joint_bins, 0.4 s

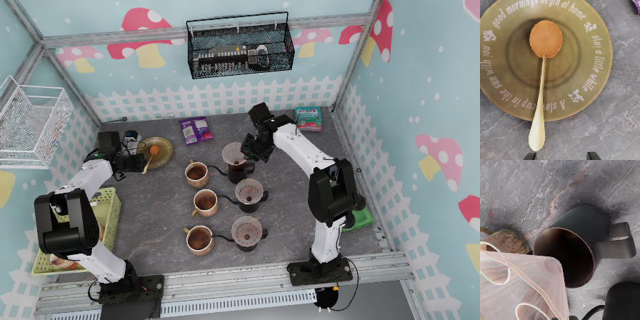R joints 21 106 93 -56 -18 49, 380 -100 158, 19 41 -89, -36 -82 -45, 6. L joints 4 99 66 -24 12 11, 431 300 107, 55 -18 -82, -20 -98 8, 32. Camera -137 -48 933, 55 -3 -84, -8 -100 -2

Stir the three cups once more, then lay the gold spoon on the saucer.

128 128 128 128 127 127 0 133 130 123 139 130 140 89
